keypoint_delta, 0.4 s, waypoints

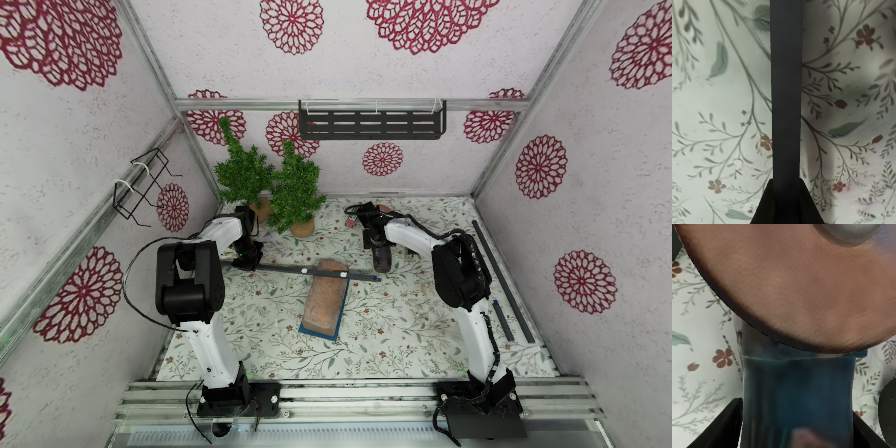R 161 758 540, 18 87 45, 98 -20 -2, 67. L -285 752 427, -4 100 2, 22 -1 98, 14. Camera 795, 0 77 63, 100 0 0

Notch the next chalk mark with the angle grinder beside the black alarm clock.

R499469503540485513462501512 L500500500497500486503500513
